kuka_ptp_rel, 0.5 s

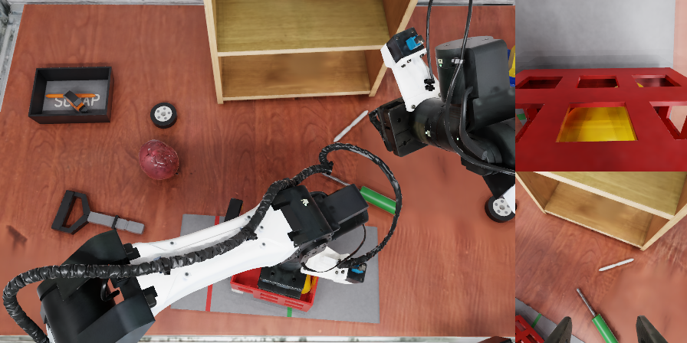R joints 18 81 78 -47 -4 -5, 360 -173 250, 58 27 -77, 42 -91 0, 50. L joints -62 115 88 -63 0 44, 177 -28 67, -1 0 -100, -96 27 1, 74. Camera 22 22 855, 37 0 -93, 0 -100 0

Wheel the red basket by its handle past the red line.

R: GRIP(51.0)
L: PTP_REL {A1 0.18, A2 -2.92, A3 16.57, A4 -16.99, A5 -0.07, A6 -3.02}
L: GRIP(72.7)
